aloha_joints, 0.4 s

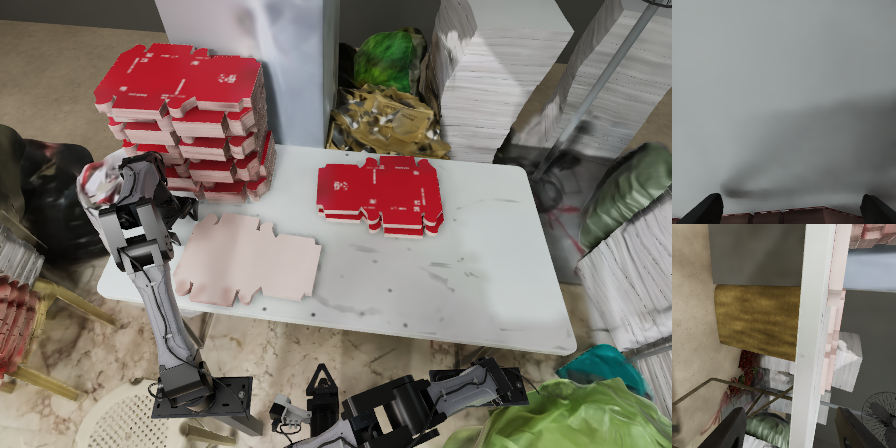R joints 109 144 90 -79 66 45, 35 45 2, 95 3 -31, 30 3 95, 58. L joints 18 142 124 -77 8 -51, 440 430 17, -6 -15 -99, 93 -36 0, 87. Camera -155 31 907, 56 -3 -83, -3 -100 1
[0.313, 2.477, 2.158, -1.343, 0.133, -0.896, 0.95, 1.910, 2.517, 1.568, -1.373, 1.150, 0.792, 0.63]

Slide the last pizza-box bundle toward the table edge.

[0.313, 2.467, 2.142, -1.342, 0.130, -0.891, 0.94, 1.910, 2.517, 1.568, -1.373, 1.150, 0.792, 0.63]
